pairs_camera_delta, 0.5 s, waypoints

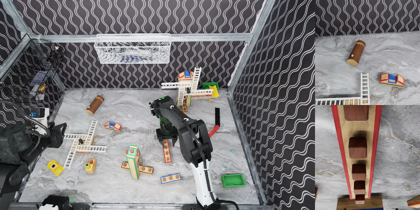R 55 202 897, 11 86 50, 99 -15 4, 45. L -378 78 676, 10 -44 89, 99 6 -8, 45. Camera 914, -1 -62 -79

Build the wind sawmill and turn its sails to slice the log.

R: position x=-11 y=-14 z=+25 rotation rx=+6.6 ry=-2.3 rz=+2.9 grip=+1 | L: position x=+0 y=+0 z=+0 grip=+1
